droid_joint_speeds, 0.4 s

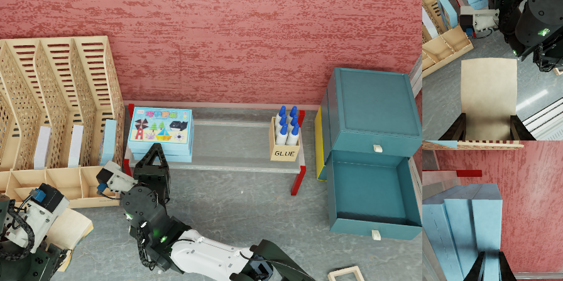R joints 54 134 93 40 56 -90, 464 95 194, 100 -4 0, 0 1 100, 14. L joints -13 57 78 -77 8 11, 209 232 284, 50 -26 -83, -46 -89 0, 47. Camera -22 -14 925, 58 -1 -82, 2 -100 2

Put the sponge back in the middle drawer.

[0.14, -0.56, -0.82, 0.37, -0.09, -0.02, 0.85, -0.01, 0.10, -0.06, 0.28, 0.14, -0.21, 0.94]
